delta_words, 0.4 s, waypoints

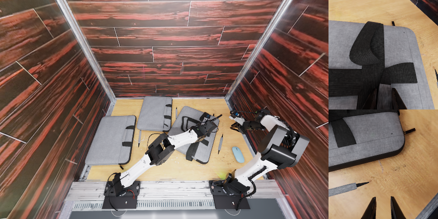R 503 708 403, -36 85 39, 68 -5 73, 23. L 304 731 414, 44 64 63, 86 -11 -49, 20. Camera 801, 0 78 63, 100 1 0

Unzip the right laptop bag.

R right 6 up 8 near 87 tipaway 9 cw 23 tipleft 7 open 23 L down 4 near 3 cw 1 close 20
